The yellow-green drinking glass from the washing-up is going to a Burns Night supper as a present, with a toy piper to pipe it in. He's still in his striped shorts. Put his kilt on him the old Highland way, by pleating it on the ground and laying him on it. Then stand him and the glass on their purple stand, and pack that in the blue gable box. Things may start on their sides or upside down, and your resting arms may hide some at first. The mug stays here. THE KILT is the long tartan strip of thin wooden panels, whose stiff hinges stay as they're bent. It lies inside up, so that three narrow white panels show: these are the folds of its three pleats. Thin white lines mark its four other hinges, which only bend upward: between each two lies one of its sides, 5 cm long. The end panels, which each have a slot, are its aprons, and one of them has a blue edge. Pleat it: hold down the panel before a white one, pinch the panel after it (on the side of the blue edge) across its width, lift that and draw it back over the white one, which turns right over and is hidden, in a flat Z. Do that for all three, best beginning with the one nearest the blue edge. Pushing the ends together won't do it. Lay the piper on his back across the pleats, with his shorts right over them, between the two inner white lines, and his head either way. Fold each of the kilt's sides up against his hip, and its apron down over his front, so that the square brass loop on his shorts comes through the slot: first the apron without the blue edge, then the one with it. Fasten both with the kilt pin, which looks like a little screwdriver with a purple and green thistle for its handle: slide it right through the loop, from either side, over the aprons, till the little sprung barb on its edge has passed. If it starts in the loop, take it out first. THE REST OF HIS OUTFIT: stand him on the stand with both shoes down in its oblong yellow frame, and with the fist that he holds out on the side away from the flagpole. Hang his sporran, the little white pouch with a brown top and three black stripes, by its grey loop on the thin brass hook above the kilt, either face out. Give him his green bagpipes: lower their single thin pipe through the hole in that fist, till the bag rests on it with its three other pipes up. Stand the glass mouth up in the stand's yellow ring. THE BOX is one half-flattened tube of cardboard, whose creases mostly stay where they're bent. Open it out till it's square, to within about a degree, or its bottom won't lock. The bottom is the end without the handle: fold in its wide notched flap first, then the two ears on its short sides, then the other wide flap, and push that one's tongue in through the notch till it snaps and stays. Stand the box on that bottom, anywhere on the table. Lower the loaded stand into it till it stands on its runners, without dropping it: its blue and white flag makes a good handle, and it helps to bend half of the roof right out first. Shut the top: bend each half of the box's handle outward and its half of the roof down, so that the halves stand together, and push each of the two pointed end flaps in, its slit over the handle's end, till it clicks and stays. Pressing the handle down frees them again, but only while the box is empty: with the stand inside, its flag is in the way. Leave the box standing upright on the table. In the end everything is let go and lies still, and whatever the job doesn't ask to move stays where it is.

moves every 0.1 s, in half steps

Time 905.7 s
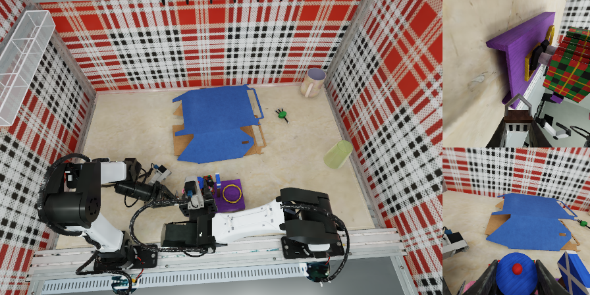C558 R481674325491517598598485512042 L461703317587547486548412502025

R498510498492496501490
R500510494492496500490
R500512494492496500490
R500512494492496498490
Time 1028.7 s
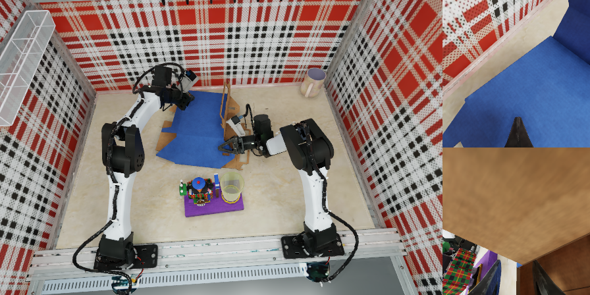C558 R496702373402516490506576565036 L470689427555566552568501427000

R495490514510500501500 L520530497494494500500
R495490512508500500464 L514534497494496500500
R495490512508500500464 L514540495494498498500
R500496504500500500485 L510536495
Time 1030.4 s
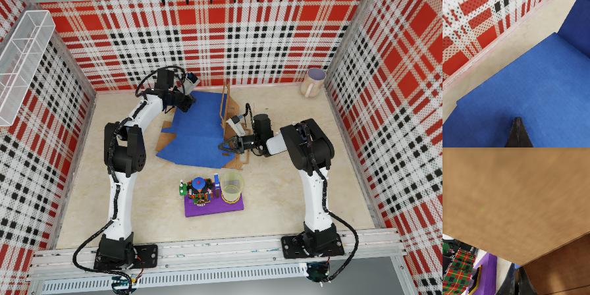C558 R496702373402517491507576564003 L471693427554566552569500428000

L506496494
L506496494
L508496495
L508496495
L508496495
L506496494
L506496494
R501496490510500499498 L509486487498502496500
R499490482520498497498 L511478477499504492500
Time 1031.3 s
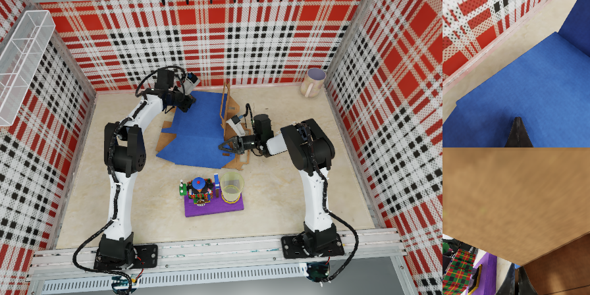C558 R497701372402517491507575565003 L471693427555566552569500428000

R497486478530498496498 L514472467498504494500
R493486482536498496498 L514466461500504494500
R491480483544498497498 L504464464502498500500
R489474487550498499498 L496468468502494504500
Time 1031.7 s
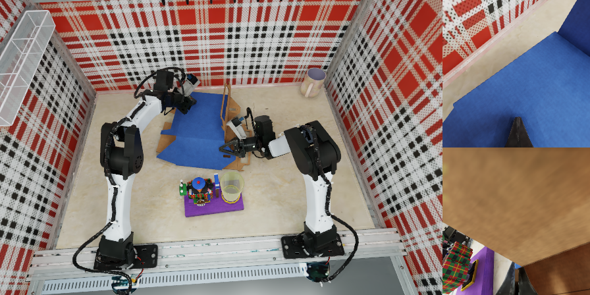C558 R497699369402521494509564576003 L472690423556566551568498427000

R489476487550498499498 L494470468502494504500
R489478487550498499498 L492472467502494504500
R489480487550498499498 L492474465502494504500
R489482485550498499498 L492476465502496504500
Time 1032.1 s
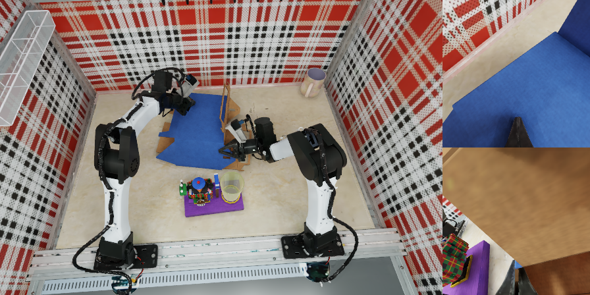C558 R497697366403523497509548587003 L472687418555566551569499427000

R489482485550498499498 L492478465502496502500
R489484485550498499498 L492480463
R489486485550500499498 L492482461504496502500
R489488485550500499498 L492484461
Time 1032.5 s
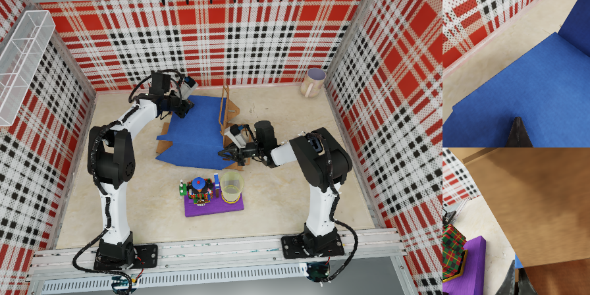C558 R496695362403525502509530595003 L471685413555566551569499427000

R489490485550500499498 L494486462
R489490487550500499498 L494488464
R489492487550500499498 L492492463502496502500
R491494489546500499498 L492494465
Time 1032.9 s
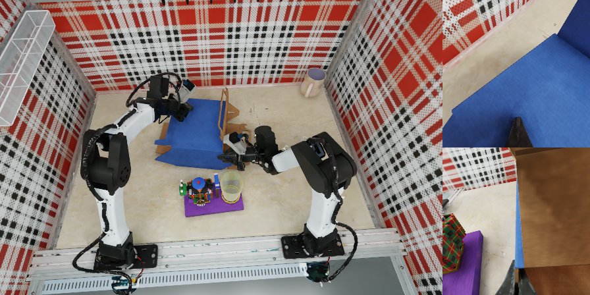C558 R496694358404526506509511599003 L471683408555566551568499427000

R490494495538500500498 L494494472502494504500
R490496499534500500498 L494496476502494504500
R490496501532502500498 L493498478502494502500
R490496501532502500498 L492498475
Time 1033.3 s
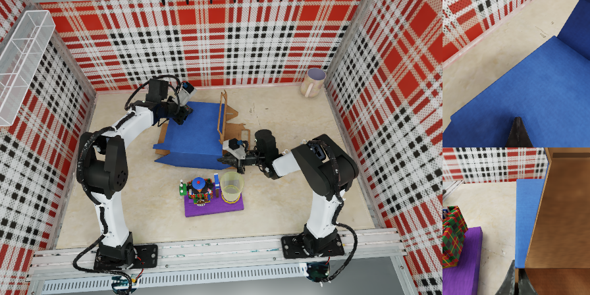C558 R496694355404526508507498600003 L470683404555566552569499427000

R492496501530502500498 L491498477
R492496507522502501498 L493498484
R493496512516504501498 L495498488
R493500514508506500498 L497496492500498502500
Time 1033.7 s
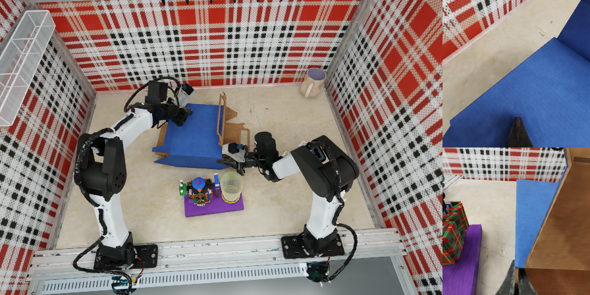C558 R495694354404525508506491599003 L470683403555565552569499428000

R495504516502506500498 L497494492500500500500
R495504516500506500498 L497494492
R495504516 L497494492
R495504516 L497494492
R495504516 L497494492
R495504516 L497494492
R495504516 L497494492
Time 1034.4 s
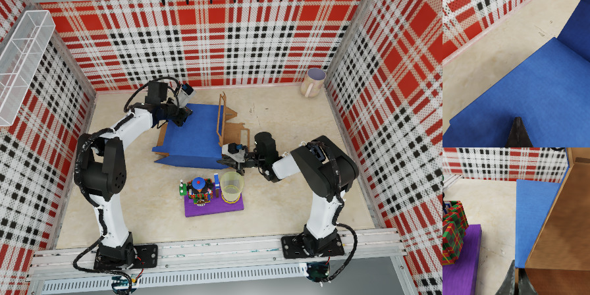C558 R495694354404525509507490599003 L470683403555566552569499428000

R497504516 L497494492
R497504512 L498496496
R500504508
R500504504
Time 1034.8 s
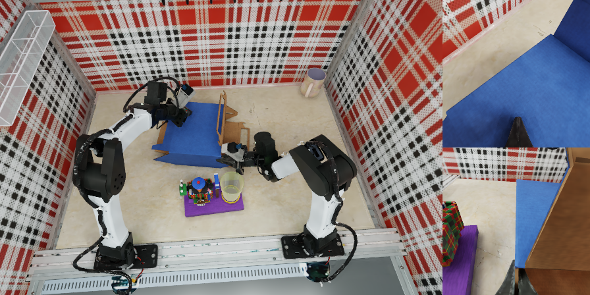C558 R495694355404525510508489599003 L470683402555566551569499428000

R500504504
R500504504
R500504504
R500504504
R502504504
R502504504
R500504504
R500504504
R500504504
R500504504 L490472497502502500500
R500504504 L480448493502504500500
R506504504496496500498 L466452470498508500500
R510504505492490500498 L449462455498510502500
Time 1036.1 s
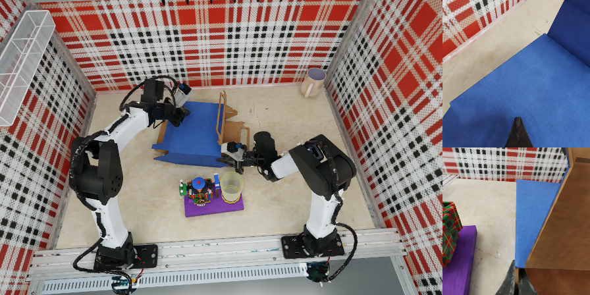C558 R494694356404525510508489599003 L467678399556566550568498427000

R510504501492486501498 L447480447496510504500
R514504499490486501498 L446502433494512504500
R516504497490488501498 L446516427492514503500
R516504497490488499498 L445516424492514503500
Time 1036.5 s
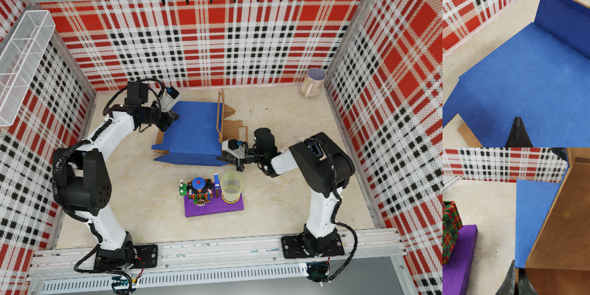C558 R495694358403524506504490599003 L458676390557567547565498424000

R516504497488488499498 L442508426494516504500
R516504497486488499498 L445502424496516504500
R516504495486488501498 L447504423496518504500
R516504493484486501498 L449508419494518504500
